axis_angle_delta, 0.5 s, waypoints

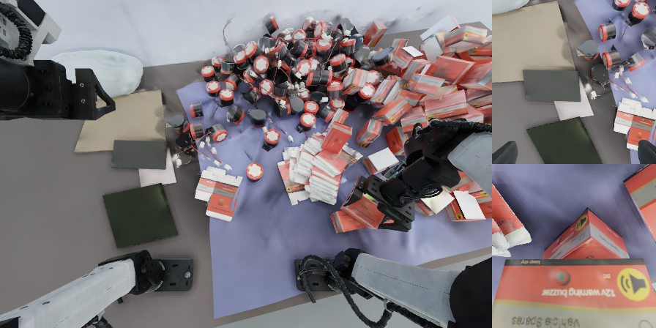R 140 -295 85, -26 25 -93, -63 -77 -3, 80. L 278 274 317, 50 0 -87, 0 -100 0, 94. Camera 58 -3 561, 41 0 -91, 0 -100 0

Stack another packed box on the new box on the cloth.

right position: -1.6 1.2 -0.2; rotation: 0.55 0.84 -0.05 9.1; gripper: 7.4
left position: 0.0 0.0 0.0
